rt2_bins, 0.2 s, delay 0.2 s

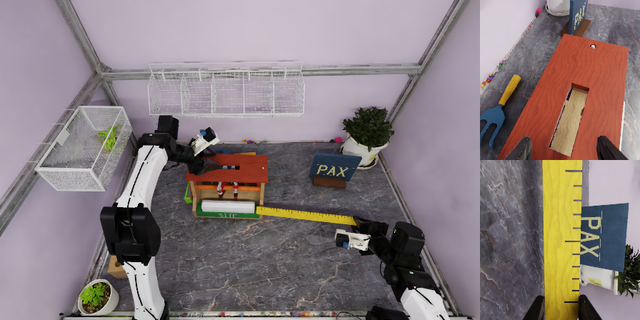R 285 -300 127, 84 20 -50, 52 -7 85, 27. L 467 159 232, 25 -78 -57, -95 -30 -1, 52. Camera -60 60 872, 64 1 -77, 0 -100 -2

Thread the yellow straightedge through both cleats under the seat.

0 155 110 132 128 104 125 222 128 128 128 128 128 128 106
